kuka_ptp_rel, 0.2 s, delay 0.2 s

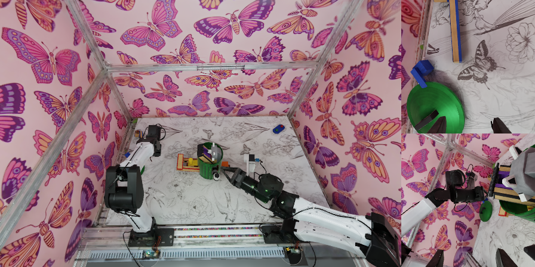R joints 57 53 26 22 4 66, 204 -24 251, 61 79 -8, 27 -30 -91, 50. L joints -2 99 70 -36 -26 -1, 401 363 100, 39 42 -82, 17 -91 -38, 46. Camera -105 73 888, 62 0 -78, -2 -100 -1

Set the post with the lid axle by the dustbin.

R: PTP_REL {A1 0.00, A2 0.05, A3 -0.03, A4 0.02, A5 0.01, A6 -0.09}
R: GRIP(50.4)
L: PTP_REL {A1 0.61, A2 2.09, A3 0.44, A4 2.21, A5 -0.10, A6 0.64}
L: GRIP(46.0)
